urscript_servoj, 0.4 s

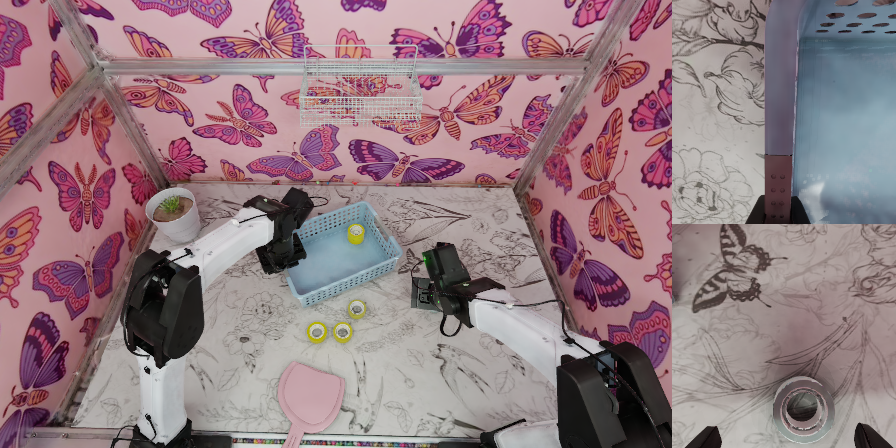R joints 19 85 47 -24 13 21, 329 -231 66, 49 -7 -87, -9 -100 2, 74. L joints -27 119 98 -63 -10 -53, 391 135 80, 17 9 -98, 45 -89 0, 12. Camera -52 -13 815, 62 2 -79, 2 -100 -1
servoj([0.3248, 1.4830, 0.8124, -0.4252, 0.2294, 0.3581]) # right
rq_move(51) # right
servoj([-0.4751, 2.0738, 1.7154, -1.0947, -0.1706, -0.9311]) # left
rq_move(221) # left

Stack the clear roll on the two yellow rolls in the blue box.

servoj([0.2924, 1.4627, 0.6697, -0.2452, 0.2048, 0.3156]) # right
rq_move(49) # right
rq_move(255) # left
